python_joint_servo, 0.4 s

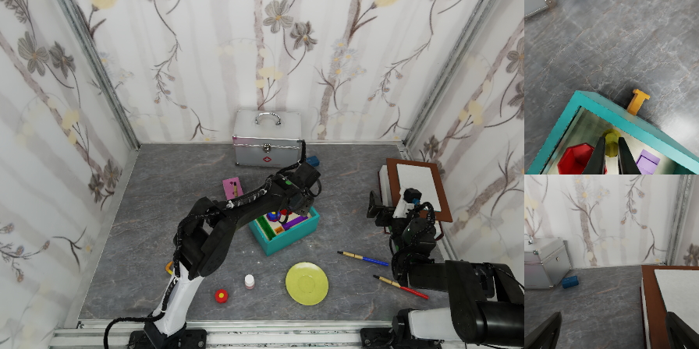R joints -5 79 12 66 -5 5, 359 -323 172, 100 -1 -5, -1 -100 -8, 97. L joints -46 125 101 -37 -6 -14, 387 -63 89, 42 -26 -87, -53 -85 -1, 13. Camera -127 59 881, 63 -1 -78, -1 -100 0
right.servo_j([-0.081, 1.371, 0.209, 1.150, -0.087, 0.084])
right.gripper.move(0.097)
left.servo_j([-0.809, 2.179, 1.765, -0.648, -0.112, -0.248])
left.gripper.move(0.013)

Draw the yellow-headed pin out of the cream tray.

left.servo_j([-0.809, 2.150, 1.859, -0.772, -0.110, -0.247])
left.gripper.move(0.000)
